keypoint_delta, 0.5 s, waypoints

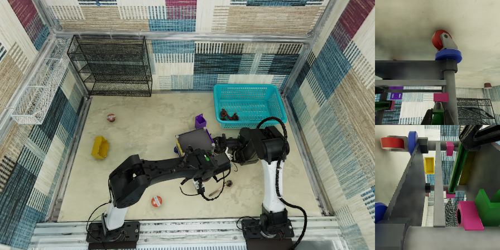R 97 904 515, -100 0 -6, 0 -100 1, 6. L 20 861 417, -25 75 61, -93 -2 -36, 11. Camera 982, 1 82 57, 100 -1 0

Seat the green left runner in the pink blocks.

R500500500500494497500506497 L500501496511498506490498498
